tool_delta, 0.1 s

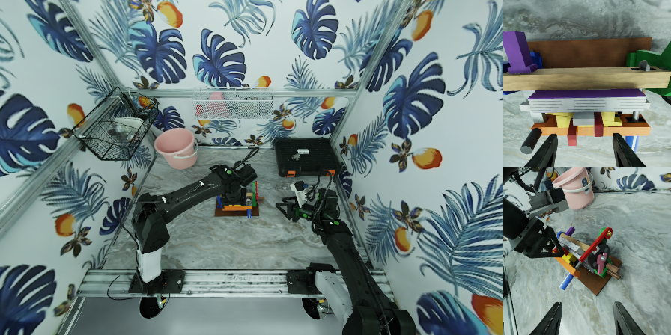R 130 630 319, -77 38 52, 64 40 65, 50. L -70 680 350, -1 98 18, 100 1 0, 53. Camera 808, 0 78 63, 100 0 0

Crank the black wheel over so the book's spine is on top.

R489511504502501470501 L507511470498509497499
